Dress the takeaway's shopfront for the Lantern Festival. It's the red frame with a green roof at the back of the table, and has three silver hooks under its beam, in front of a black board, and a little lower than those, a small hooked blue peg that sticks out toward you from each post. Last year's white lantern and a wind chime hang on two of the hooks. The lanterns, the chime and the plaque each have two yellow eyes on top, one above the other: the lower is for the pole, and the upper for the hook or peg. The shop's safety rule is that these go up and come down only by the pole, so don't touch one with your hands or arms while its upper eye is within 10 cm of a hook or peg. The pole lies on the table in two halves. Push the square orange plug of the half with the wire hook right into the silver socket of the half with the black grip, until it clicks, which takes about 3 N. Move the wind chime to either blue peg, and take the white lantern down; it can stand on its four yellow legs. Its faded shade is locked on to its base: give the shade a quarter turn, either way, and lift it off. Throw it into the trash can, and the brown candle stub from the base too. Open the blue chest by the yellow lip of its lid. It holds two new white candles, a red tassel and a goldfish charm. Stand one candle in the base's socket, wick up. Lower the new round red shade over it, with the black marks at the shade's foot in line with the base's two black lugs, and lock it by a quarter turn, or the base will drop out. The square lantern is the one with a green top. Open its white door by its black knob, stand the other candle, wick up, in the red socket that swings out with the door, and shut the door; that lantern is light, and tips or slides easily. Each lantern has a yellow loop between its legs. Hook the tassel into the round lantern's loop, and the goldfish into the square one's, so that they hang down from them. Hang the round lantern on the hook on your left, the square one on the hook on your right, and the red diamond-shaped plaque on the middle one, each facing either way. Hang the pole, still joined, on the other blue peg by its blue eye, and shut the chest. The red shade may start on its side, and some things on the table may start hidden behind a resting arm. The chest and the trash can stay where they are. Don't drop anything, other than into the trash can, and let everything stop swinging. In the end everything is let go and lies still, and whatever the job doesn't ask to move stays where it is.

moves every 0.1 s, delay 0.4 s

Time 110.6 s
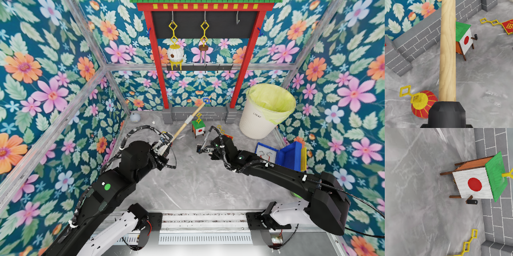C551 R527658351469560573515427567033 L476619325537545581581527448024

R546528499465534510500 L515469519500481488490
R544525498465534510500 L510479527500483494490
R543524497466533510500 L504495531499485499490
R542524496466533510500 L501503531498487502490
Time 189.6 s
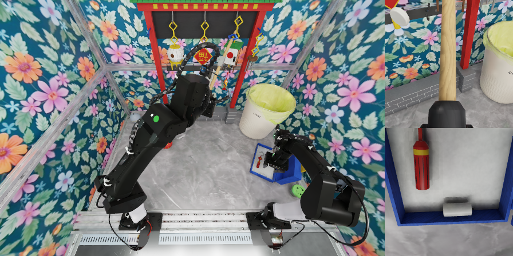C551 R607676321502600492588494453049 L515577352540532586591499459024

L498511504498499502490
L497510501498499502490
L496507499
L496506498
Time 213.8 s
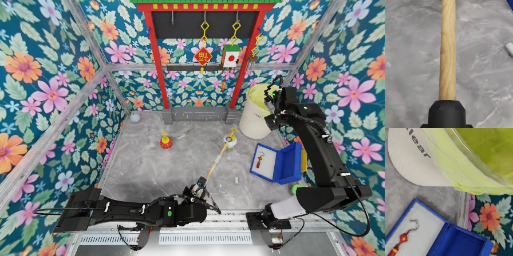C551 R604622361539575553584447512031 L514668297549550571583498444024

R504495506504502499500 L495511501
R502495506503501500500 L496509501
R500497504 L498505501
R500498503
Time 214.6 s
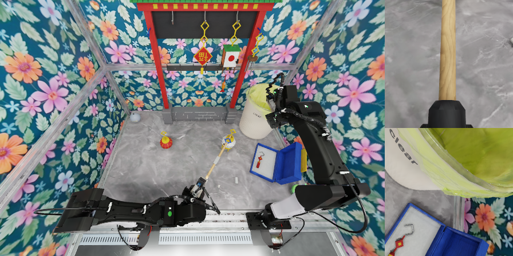C551 R606620363542573554584446507031 L513671297549551571583500444024

L499504501500500502490
L499507501500500503490
L499508501500500503490
L499509500500500503490
L499508500500500503490
L500506500
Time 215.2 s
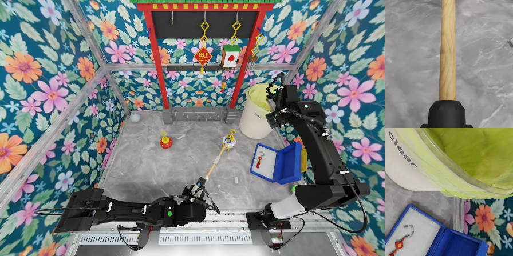C551 R606619363542572555584446507031 L513671297548551571583500444024

L499506500500500503490
L499507500499500503490
L498507500499500503490
L498506499499500503490
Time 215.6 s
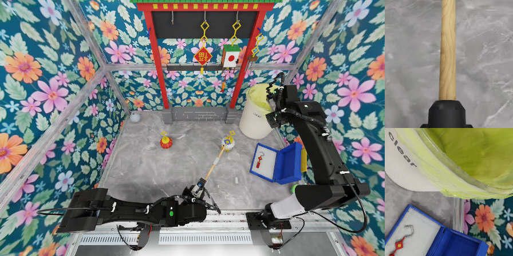C551 R606619363542572555584446507031 L513674297547553571583503444024

L498504499
L498504498
L498504498
L498504498
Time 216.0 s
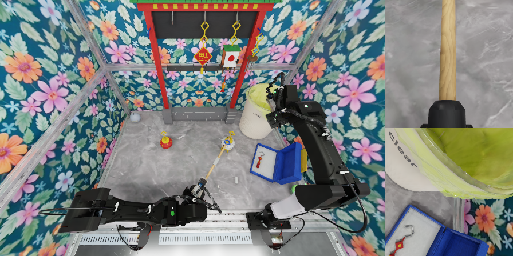C551 R606619363542572555584446507031 L513675297546553571583504444024

L498504499
L498504498
L499503499
L499502499
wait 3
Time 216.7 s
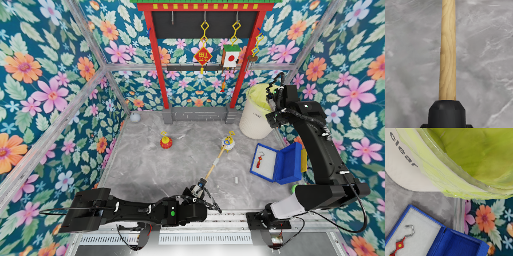C551 R606619363542573555584446507031 L512676297545554571583505444024

hold
hold
hold
hold
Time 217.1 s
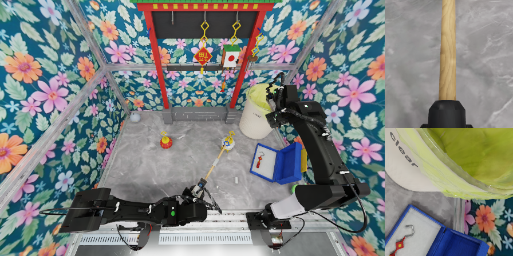C551 R606619363542573555584446507031 L512676297545555571582506444024

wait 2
L498499497501501499490
L496500494
L492502494501502499490
L489504494
L486505496501502500490
L488505495
L487505495501502500490
L486506493501503499490
L484506494501503499490
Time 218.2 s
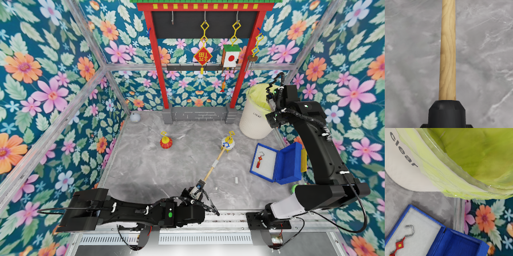C551 R606619363542573555584446507031 L510677295546555570581505442024

L486505495501503498490
L489503496
L492503496
L492504496501502499490
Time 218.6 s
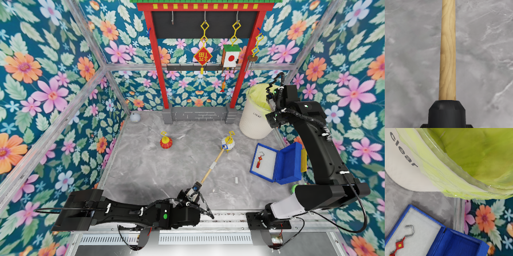C551 R606619363542573555584446507031 L506679294548555568580504440024

L491504496501502499490
L489505496
L492503497501502499490
L494503499
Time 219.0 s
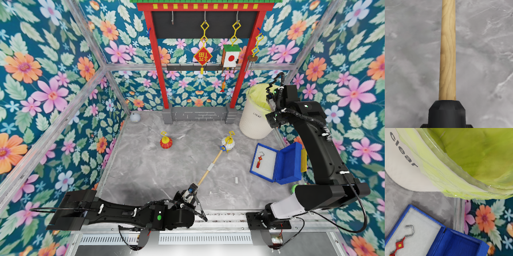C551 R606619363542573555584446507031 L504679292551553567579502439024

L494504500
L496503500
L497503500
L497503500
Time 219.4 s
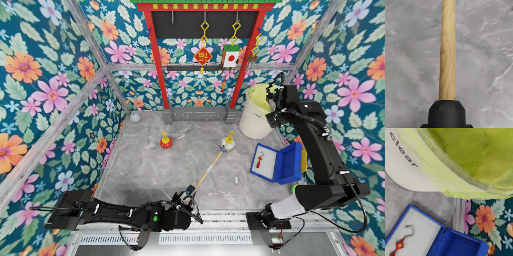C551 R606619363542573555584446507031 L502680291554552566578500437024

L497503500
L498501500
hold
hold
hold
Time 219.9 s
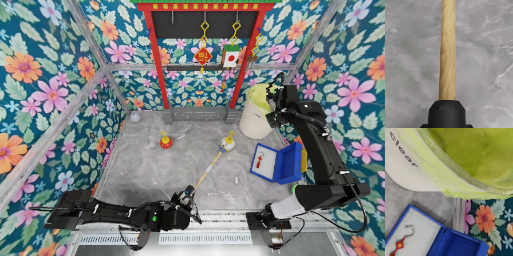C551 R606619363542573555584446507031 L501680291553553566578501437024

hold
hold
L484500502501497504490
L469501502502495508490
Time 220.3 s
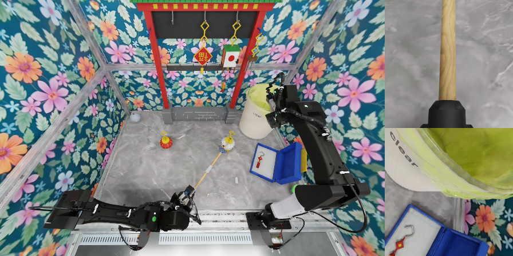C551 R606619363542573555584446507031 L501681291554553566577501436024

L455489505503490505490
L446480508505486502490
L446468516508477493490
L450457522510470485490
R490505500498494502500 L455455526512466482490
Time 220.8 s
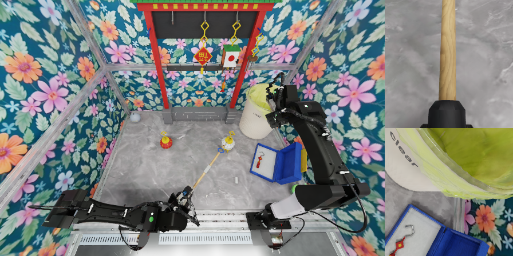C551 R606619363542573555584446507031 L497679290552553567578503437024

R479510500495489504500 L456454526513466480490
R461520499490479509500 L460461527511466483490
R448528497486471512500 L463466528509467486490
R433536496482463515500 L467479534503469490490
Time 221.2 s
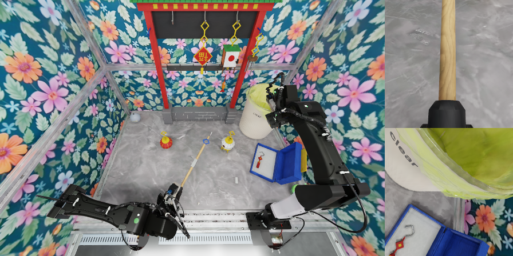C551 R606620363541573555584446508031 L484670292545544578587497451024

R426542494479459517500 L469490538497470493490
R423545493478457518500 L471505545491474495490
R423544492477457518500 L477520547485479498490
R430537492480461517500 L477539549480483502490
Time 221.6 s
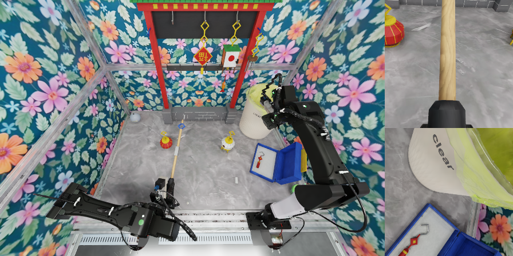C551 R597623363526579555585454526031 L475661300522533592597485482024

R436529493483465515500 L480549549476486502490
R453520493488475511500 L482553547476487502490
R467512494492483508500 L485552545478487500490
R480506493495490505500 L493548536485491498490
